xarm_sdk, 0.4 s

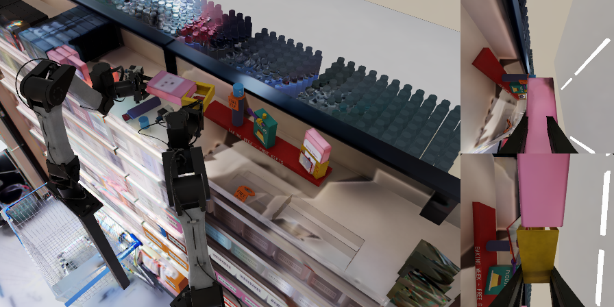R 438 128 216, 93 37 -1, 0 1 100, 36. L 432 327 215, 83 -56 -1, 2 1 100, 21. Camera -190 -532 1023, 50 42 -75, 64 -77 0
right.set_servo_cartesian([438.2, 128.3, 216.5, 90.3, 0.2, 111.6])
right.set_gripper_position(334)
left.set_servo_cartesian([432.3, 326.9, 215.3, 90.6, 0.9, 55.8])
left.set_gripper_position(197)

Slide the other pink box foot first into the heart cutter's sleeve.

right.set_servo_cartesian([438.4, 127.6, 220.2, 89.9, -0.1, 111.8])
right.set_gripper_position(0)
left.set_servo_cartesian([441.6, 319.3, 222.9, 89.8, -0.1, 56.4])
left.set_gripper_position(0)
